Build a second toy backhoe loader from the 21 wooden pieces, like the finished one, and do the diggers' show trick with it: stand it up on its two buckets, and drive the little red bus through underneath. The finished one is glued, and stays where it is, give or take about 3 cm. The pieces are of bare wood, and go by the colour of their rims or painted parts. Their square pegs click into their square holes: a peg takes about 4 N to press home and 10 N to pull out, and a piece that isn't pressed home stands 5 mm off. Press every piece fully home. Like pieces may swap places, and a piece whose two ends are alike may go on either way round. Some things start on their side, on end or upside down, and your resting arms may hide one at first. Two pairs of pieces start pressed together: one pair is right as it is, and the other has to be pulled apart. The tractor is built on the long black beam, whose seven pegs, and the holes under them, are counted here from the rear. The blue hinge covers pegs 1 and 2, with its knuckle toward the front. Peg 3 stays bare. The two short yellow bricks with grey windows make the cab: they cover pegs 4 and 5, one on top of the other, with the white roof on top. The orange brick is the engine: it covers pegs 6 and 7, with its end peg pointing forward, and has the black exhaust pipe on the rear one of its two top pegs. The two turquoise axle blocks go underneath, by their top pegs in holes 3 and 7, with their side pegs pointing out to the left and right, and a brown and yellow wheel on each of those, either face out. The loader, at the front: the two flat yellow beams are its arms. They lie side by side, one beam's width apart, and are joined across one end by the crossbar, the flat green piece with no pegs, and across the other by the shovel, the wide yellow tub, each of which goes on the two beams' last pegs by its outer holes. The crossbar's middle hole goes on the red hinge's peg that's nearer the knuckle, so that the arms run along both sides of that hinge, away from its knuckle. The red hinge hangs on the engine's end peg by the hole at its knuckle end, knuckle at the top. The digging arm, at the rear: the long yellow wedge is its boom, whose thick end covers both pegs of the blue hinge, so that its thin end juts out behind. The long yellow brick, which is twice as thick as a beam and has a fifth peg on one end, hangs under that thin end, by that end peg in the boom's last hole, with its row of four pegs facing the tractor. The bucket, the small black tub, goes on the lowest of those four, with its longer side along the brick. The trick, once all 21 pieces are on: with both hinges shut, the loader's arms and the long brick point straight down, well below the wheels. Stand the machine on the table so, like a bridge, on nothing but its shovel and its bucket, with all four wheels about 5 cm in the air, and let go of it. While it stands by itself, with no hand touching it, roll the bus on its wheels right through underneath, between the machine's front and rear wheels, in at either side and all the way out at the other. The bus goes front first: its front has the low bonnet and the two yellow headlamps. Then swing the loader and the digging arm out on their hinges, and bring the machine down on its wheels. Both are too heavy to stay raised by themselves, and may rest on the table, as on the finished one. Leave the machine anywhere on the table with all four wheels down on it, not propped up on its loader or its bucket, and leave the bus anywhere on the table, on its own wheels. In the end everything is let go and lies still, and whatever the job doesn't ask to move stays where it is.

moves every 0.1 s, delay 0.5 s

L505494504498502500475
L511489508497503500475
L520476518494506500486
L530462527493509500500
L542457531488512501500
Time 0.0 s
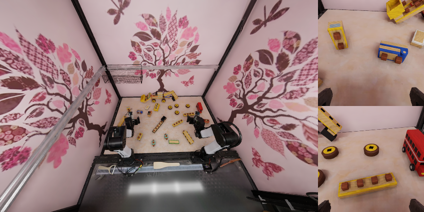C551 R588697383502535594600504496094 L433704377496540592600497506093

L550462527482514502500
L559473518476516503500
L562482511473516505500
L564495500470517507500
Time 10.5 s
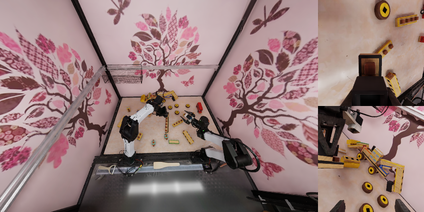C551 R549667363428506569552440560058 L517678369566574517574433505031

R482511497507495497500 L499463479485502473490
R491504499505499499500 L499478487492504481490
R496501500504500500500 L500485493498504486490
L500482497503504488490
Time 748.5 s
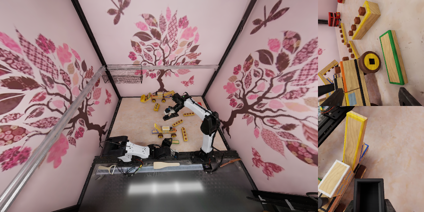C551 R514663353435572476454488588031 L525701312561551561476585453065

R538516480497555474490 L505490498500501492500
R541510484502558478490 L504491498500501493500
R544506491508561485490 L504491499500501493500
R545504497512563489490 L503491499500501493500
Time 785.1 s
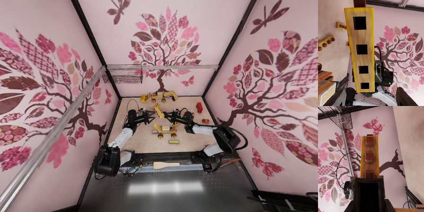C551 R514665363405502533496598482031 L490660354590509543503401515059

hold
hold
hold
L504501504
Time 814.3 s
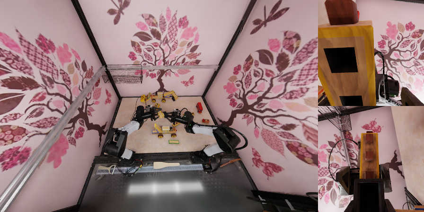C551 R514666364406503533497598481031 L504664364593509536504401514070

R500489499504500502490 L500501503
R500489499503499502490 L501501503
R500489500504499502490 L500501503
R500489500504499502490 L500501503
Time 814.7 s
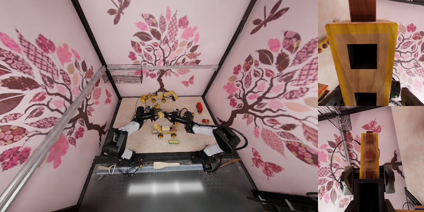C551 R514666364406503533497598481031 L504665364593509536503402517070

R500489499504500502490 L501501502
R500489499503500502490 L501501502
R500489499503500502490 L500501502
R500489500503499502490 L500501502
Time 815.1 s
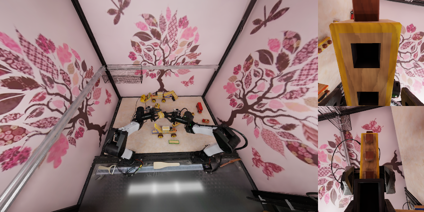C551 R514666364406503533497598481031 L504665364593509536503402517070

R500489499504499502490 L500501502
R500489499504499502490 L501501502
R500489499503500502490 L501501502
R500489500503500502490 L501501502
R500489500504500502490 L500502502
R500489500504499502490 L500502502
R501489500503499502490 L501502502
R500489500503499502490 L501502502
R500489499504500502490 L501502502
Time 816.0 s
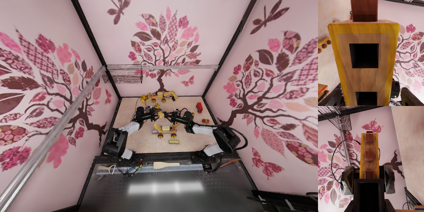C551 R514666364406503533497598481031 L504665364593509537502402517070

R499489499504499502490 L500502502
R500489499504500502490 L500502502
R500489500503500502490 L501502502
R500489500503500502490 L500502502
R500489500504499502490 L500502502
R500489500504499502490 L500502502
R500489499504499502490 L500502501
R500489499504500502490 L500502501
R500489499504500502490
R500489500504500502490
R500489500504499502490
R500489500503499502490 L500502501499500500460
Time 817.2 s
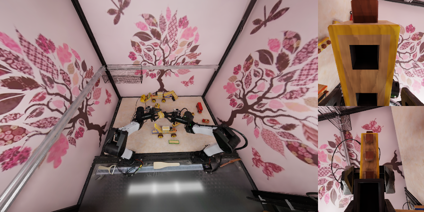C551 R514666364406503533497598481031 L504665364593508537502402518070

R500489500504499502490 L500501501499500500460
R500489499504500502490 L500500500500500500460
R500489499504500502490 L500500500500500500469
R500489500504500502490 L500500500500500500470
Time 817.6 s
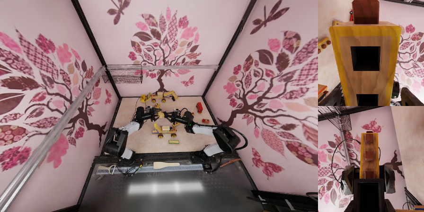C551 R514666364406503533497598481031 L504665364593508537502402518070

R500489500504499502490 L500500500500500500470
R500489500504499502490
R500488499504499502490
R500489499504500502490
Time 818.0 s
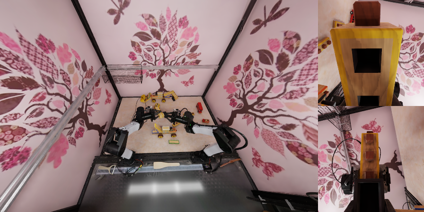C551 R514666364406504533497598481031 L504666364593508537502402518031

R500489500504500502490
R500489500504500502490
R501489500504500502490
R500489499504499502490
R500489499504499502490
R500489499504499502490
R500489500504500502490
R500489500504500502490
R500489500504500502490
R500489500504500502490
R500489500504500502490
R500489500504499502514
R500489500504499502512
R500489500504500502511
R499491499503499502500
R507492496
R514492494
R524493489
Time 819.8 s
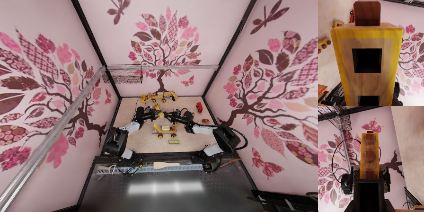C551 R514665364406503533496598482042 L504666364593509537502402518031

R532493485
R529495482510497495500 L494496504500498500490
R523497480518494489500 L489493509500496500490
R506505479531490480500 L477488516500492500490
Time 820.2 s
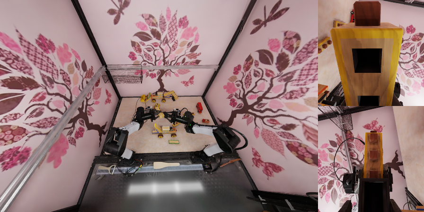C551 R514665363406502533496598482042 L504666364593509537502402519031

R494517479540486473500 L470481521501489500490
R487524480546484470500 L463475524502487500490
R485521481551482470500 L460469525504486500490
R484515479556479473500 L468480519504490500490
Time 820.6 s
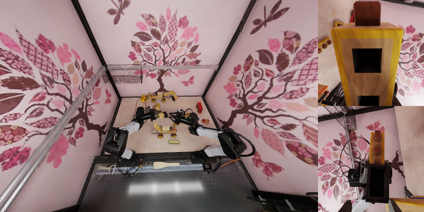C551 R523662361406500534495599488042 L503666364592509537502402519031

R485515478557477475500 L478494513504493500490
R487517477557475477500 L490504506503497500490
R487518476557473479500 L495508503503499500490
R489518475555472482500 L497507502
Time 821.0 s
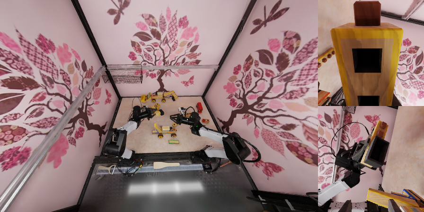C551 R522663355404510525518592533042 L491665372586511550500402522031

R491518474552472485500 L498501501503500500490
R490518475541476489500 L499495500504500500490
R487519478531480492500 L499494500504501500490
R486519482518486494500 L499495500504501500490
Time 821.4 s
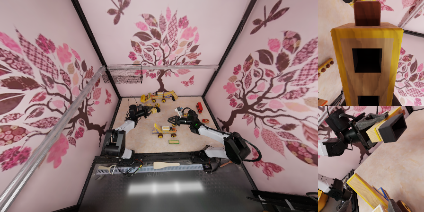C551 R517663348403521513522553582042 L486665375583510555498402521031

R486517487509491496500 L500495500504501500490
R491511492503495498500 L500495500504501500490
R495507496501497498500 L500495499503501500490
R498504498 L500496499503501500490
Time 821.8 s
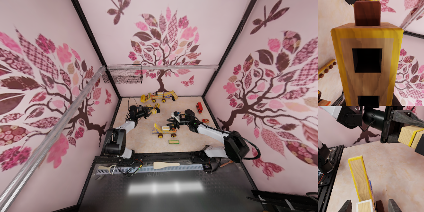C551 R513667340404528503505508600042 L485667375583511555498402522031

R499505497 L500496499503501500490
R499505497497499498500 L500496499503501500490
R499505497497499498500 L500496499503501500490
R499505497497499498500 L500496499503501500490
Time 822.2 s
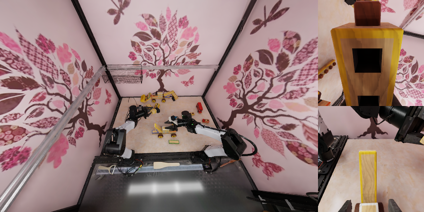C551 R510671337404529499498498600042 L485666375583511555498402521031

R499505497497499498500 L500496499
R499505497497499498500 L501497499
R499505497497499498500 L501498499
R499504497497499498500
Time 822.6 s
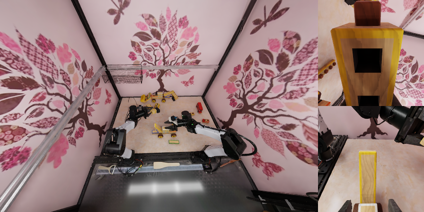C551 R510671337404529499498497600042 L485666375583511555498402521031

R500504498497500499500
R500502499
hold
hold
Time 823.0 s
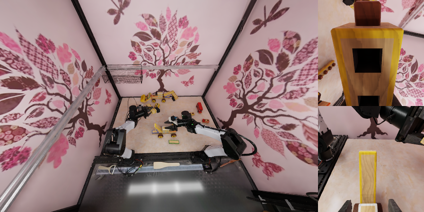C551 R510671337404529499497497600042 L485666375583509556498402519031

R494502499498500499525
R488502498498499499525
R477501499498499499514
R470496501
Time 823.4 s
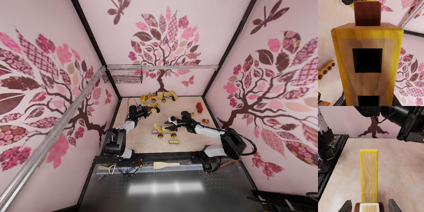C551 R510671337405530498497498600042 L485665375583509555498402519031

R467494503
R468495505
R476496507501503502500
R482496507501503502500
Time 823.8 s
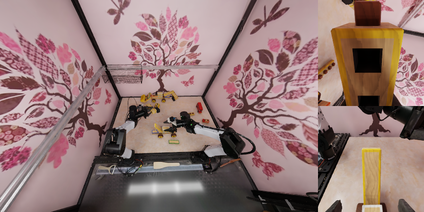C551 R507674335405532495495500600067 L485665375583509555498402519031

R488494506501503502500
R489492505501502502500
R492492505501502502500
R495493505
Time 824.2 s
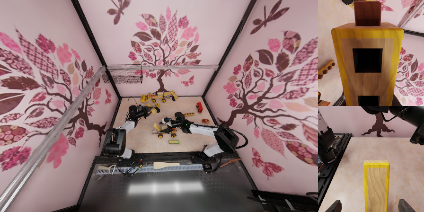C551 R497675334406533494494501600067 L485665375583509555498402519031

R497494504
R498493503
R498494503
R498494503
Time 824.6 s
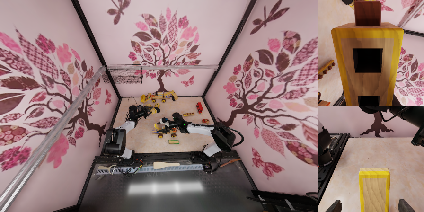C551 R494675335406533495495500600067 L485665375583509555498402519031

R498494503
R498494502
R498494502
R498494502
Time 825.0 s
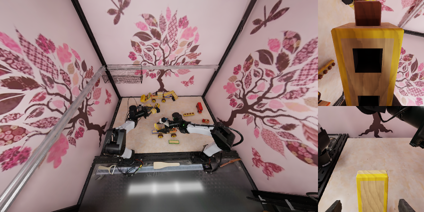C551 R494675335406533496496500600067 L485665375583509555498402519031

R498494502
R498495502
R498495502
R498495502
R498495502
R498495502
R499496501
R499497501
R499497501
R499498501
R499497501
R499497501
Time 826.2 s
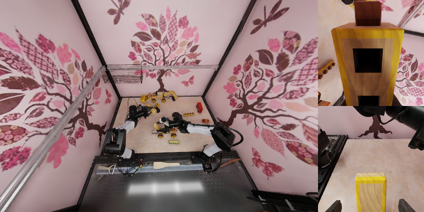C551 R493674335406533497496500600067 L485665375583509555498402519031

R499497501
R499497501
R499497501
R499498501
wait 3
R500500500500500500460
R500500500500500500460
R500500500500500500460
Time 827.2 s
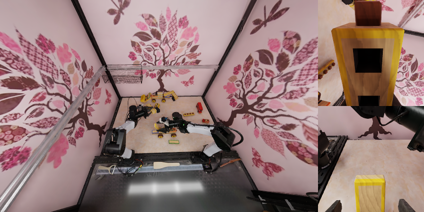C551 R493674336405532497496500600067 L485665375583509555498402519031

R500500500500500500469
R500500500500500500470
R500500500500500500470
hold
hold
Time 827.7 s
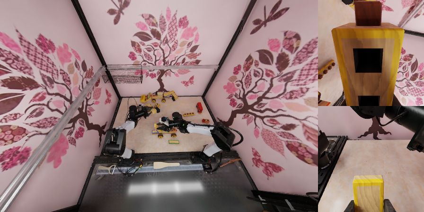C551 R493674336405532497497500600031 L485665375583509555498402519031

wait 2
R496500500500500495490
R492500500500500490490
R488501500501500484490
R488502499501500481490
R492504499501500483490
R496506499501500485490
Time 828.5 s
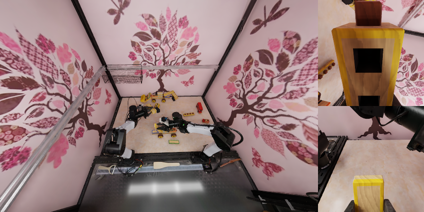C551 R493674336406533497497500600031 L485665375583509555498402519031

R500507499501500488490
R501505499501500491490
R501501498501500493490
R500501498501500494490
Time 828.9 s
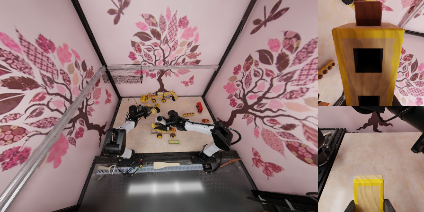C551 R487673336412547497497501600031 L485665375583509555498402519031

R500500499501500495490
R500500498500499495490
R500500498500499497490
R501499498
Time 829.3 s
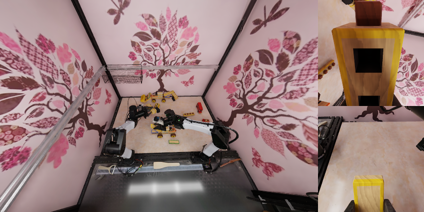C551 R486676336417555498497500600031 L485665375583509555498402519031

R502499498
R502499498
R502499498
R502499498
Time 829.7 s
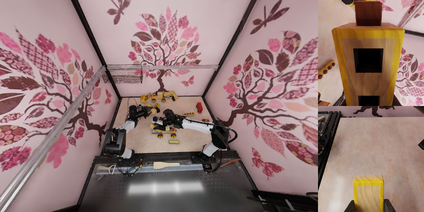C551 R485676336419559498498500600031 L485665375583509555498402519031

R502499498
R501499498
R501499498
R501499499
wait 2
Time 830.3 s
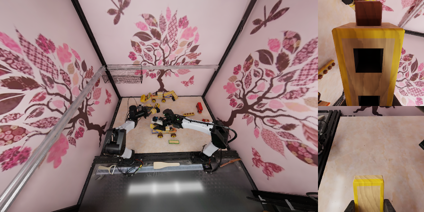C551 R485676336420560498498500600031 L485665375583509555498402519031

hold
hold
R501499501 L498502500503500505490
R502499503500501500490 L495504501507500509490
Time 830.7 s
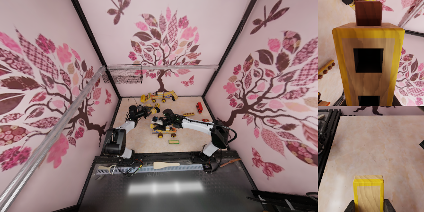C551 R485676336420560498497500600031 L485665375583509555498402519031

R502499503 L490507501513500519490
R501499503 L486506501518500527490
R501499502 L481506498525503537490
R501499502 L478508494529507544490
R501499502 L475516487529513547490
R501499502 L474524481527517549490
R501499502 L475528473524522548490
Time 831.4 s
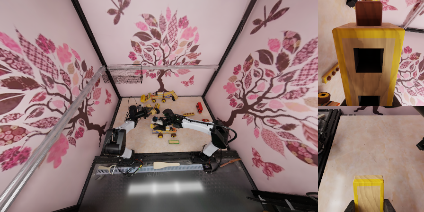C551 R485676336420560498497500600031 L484669375582516555512401511031

R501498501 L477528467523527547490
R501499501 L478524461522532544490
L479522457520536542490
R501499501 L481521451518539538490
